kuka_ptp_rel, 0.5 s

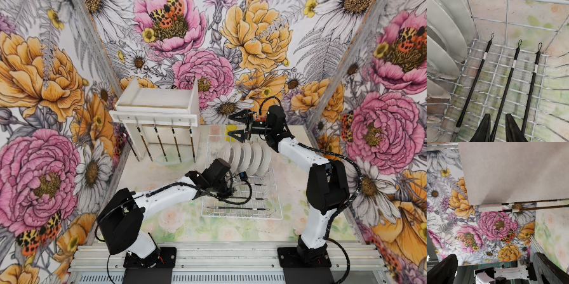R joints 16 109 87 18 -66 90, 439 -18 321, 14 99 -3, -6 -3 -100, 87. L joints -50 87 59 -21 12 24, 236 -30 140, 25 -61 -75, -96 -25 -12, 17. Camera -128 59 873, 65 0 -76, 0 -100 0

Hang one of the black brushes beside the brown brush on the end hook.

R: PTP_REL {A1 -0.74, A2 -0.19, A3 -0.39, A4 0.55, A5 -0.83, A6 0.57}
R: GRIP(86.3)
L: PTP_REL {A1 -5.81, A2 13.93, A3 16.15, A4 -13.71, A5 0.40, A6 2.45}
L: GRIP(17.0)
